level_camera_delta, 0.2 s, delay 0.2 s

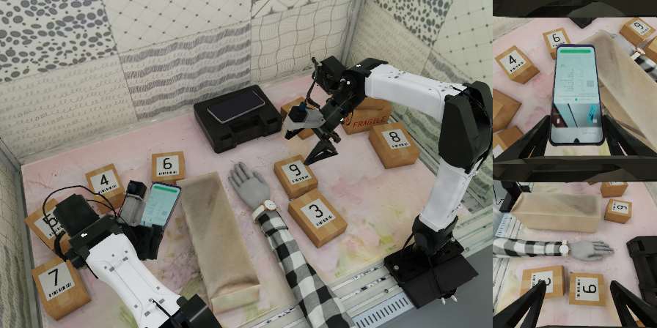R 132 721 622, -64 71 -31, -42 1 91, 91. L -219 740 401, 17 76 62, 97 -2 -25, 74. Camera 909, 0 78 62, 100 0 0

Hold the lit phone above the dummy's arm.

R500500500500500500501 L602484574503551498459
